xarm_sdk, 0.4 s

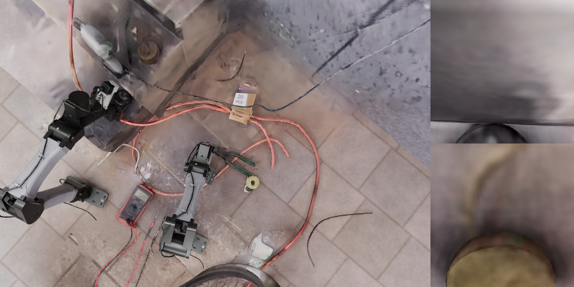R 288 -186 23, -4 0 -100, -1 -100 1, 87. L 425 188 232, 75 -23 -62, -30 -96 0, 81. Camera 339 -234 1205, 7 3 -100, 41 -91 0
right.set_servo_cartesian([287.9, -186.2, 23.1, 179.7, 2.4, -0.8])
right.set_gripper_position(802)
left.set_servo_cartesian([424.5, 187.7, 231.7, 179.9, -51.9, -17.1])
left.set_gripper_position(748)

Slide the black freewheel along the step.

right.set_servo_cartesian([296.7, -185.4, 14.5, 180.4, 0.8, -0.8])
right.set_gripper_position(791)
left.set_servo_cartesian([430.4, 191.6, 205.9, 179.2, -49.9, -16.5])
left.set_gripper_position(747)
